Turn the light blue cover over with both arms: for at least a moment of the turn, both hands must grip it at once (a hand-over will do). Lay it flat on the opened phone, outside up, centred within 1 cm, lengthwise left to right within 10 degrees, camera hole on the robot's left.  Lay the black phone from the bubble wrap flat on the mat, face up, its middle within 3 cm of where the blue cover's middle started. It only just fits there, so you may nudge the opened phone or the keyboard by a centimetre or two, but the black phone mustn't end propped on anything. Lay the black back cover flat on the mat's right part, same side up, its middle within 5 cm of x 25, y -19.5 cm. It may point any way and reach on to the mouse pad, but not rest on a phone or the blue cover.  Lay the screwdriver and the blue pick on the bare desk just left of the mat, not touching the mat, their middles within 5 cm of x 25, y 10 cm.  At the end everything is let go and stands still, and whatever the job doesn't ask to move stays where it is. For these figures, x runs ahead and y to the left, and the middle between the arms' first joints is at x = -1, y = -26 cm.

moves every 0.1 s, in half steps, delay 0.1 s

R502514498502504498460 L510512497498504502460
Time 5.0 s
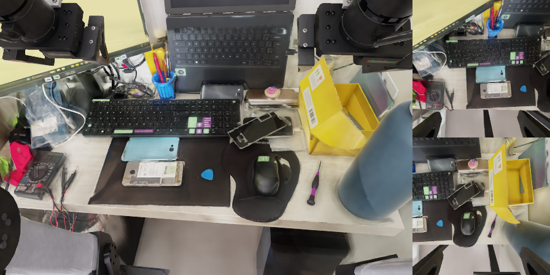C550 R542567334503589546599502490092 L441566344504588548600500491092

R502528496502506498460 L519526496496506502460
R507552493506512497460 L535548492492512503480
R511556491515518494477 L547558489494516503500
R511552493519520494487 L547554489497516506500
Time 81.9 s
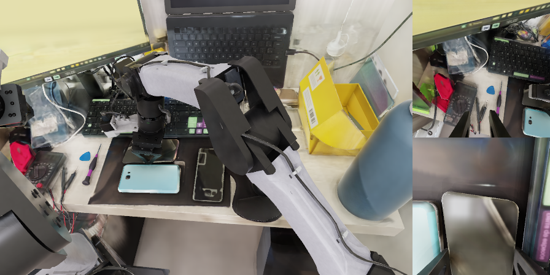C550 R454642352479598500504501600072 L402594342491577563599498516024

R502506498
R502506498
R502506498
R502506498
R502506498
R502506498
R502506498
R500504498
R500504496
R500504498
R502504498
R502504498
R500504498
R500504498
R500504500
R502504500498500500514
R500504500500500500505
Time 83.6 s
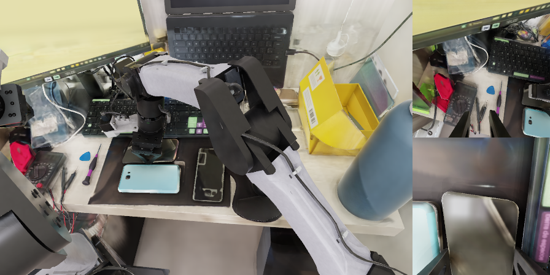C550 R454642352479598500503501600073 L402594342491577563599498516024

hold
hold
R502504500
R502504498
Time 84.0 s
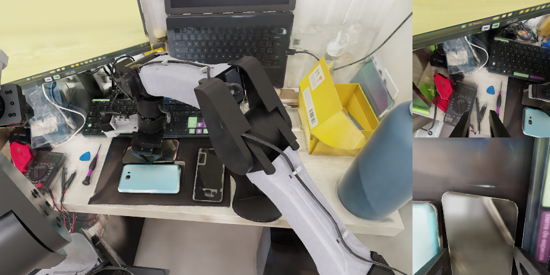C550 R454642352479598500503501600077 L402594342491577563599498516024

R502504498
hold
R500502498
R500492500
R500484502502500502500
R498472504
R495460506505500507500
R496442504507500507500
R495426506509500507500
R502400500507504507500
R510378497507510507500
R529358489507522507500
R544346483505534509500
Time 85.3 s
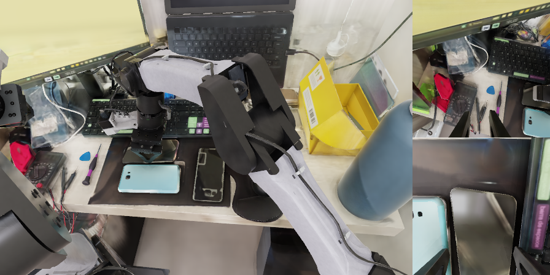C550 R455636351479598500504501600077 L402594342491577563599498516024

R563352475503546506500
R576368472498552502500
R569404478496548498500
R554432482496540498500
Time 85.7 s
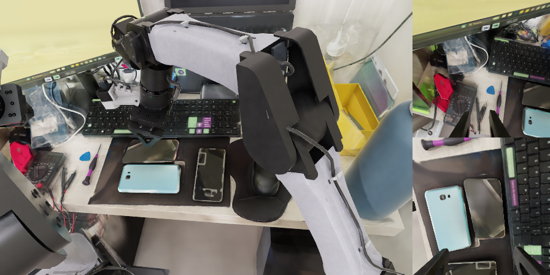C550 R462616348475597506521500598077 L402594342491577563599498516024

R538460486496528496500
R527472491498518496500
R519474496502512498500
R516472500502510500500
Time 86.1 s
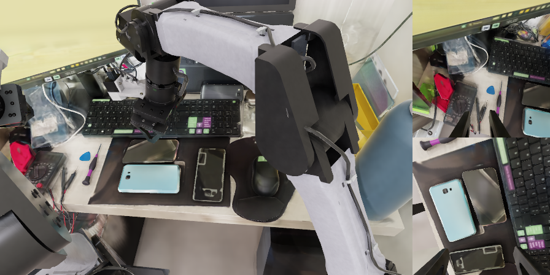C550 R466613346477597506531502595077 L402594342491577563599498516024

R514472500504508500500
R512468501504508500500
R512470501504506500500
R508476501
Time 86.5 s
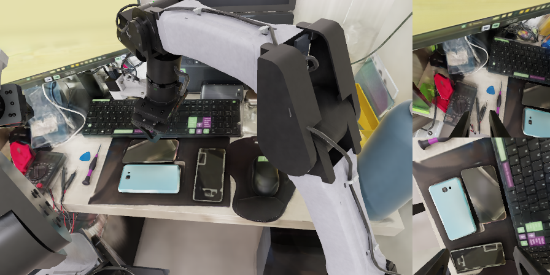C550 R467611346478597506533502594077 L402594342491577563599498516024

R504486502
R500494504
R498496504
R496496504
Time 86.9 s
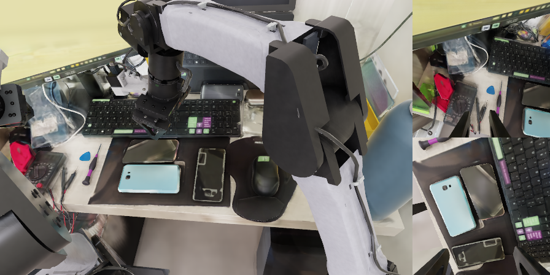C550 R468609346478597507535501594077 L402594342491577563599498516024

R496498504
R496498504
hold
hold
hold
